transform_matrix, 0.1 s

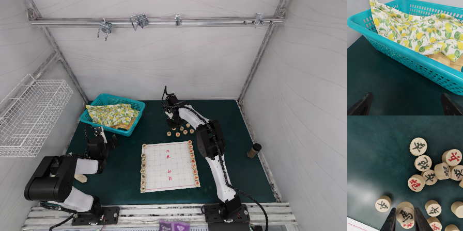R 476 -62 53, 24 16 -96, 53 -85 -1, 24. L 376 330 79, 88 21 -42, 24 -97 1, 93. Camera -127 -52 872, 64 -1 -77, -2 -100 0
right matrix: 0.816 0.526 0.241 0.476 0.500 -0.851 0.162 -0.062 0.290 -0.012 -0.957 0.053; gripper: 0.024
left matrix: 0.408 0.240 0.881 0.376 0.108 -0.971 0.215 0.330 0.907 0.007 -0.422 0.079; gripper: 0.093

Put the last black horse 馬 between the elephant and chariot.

right matrix: 0.847 0.396 0.354 0.468 0.364 -0.918 0.155 -0.034 0.386 -0.002 -0.922 0.092; gripper: 0.020
left matrix: 0.408 0.240 0.881 0.377 0.106 -0.971 0.215 0.330 0.907 0.006 -0.421 0.079
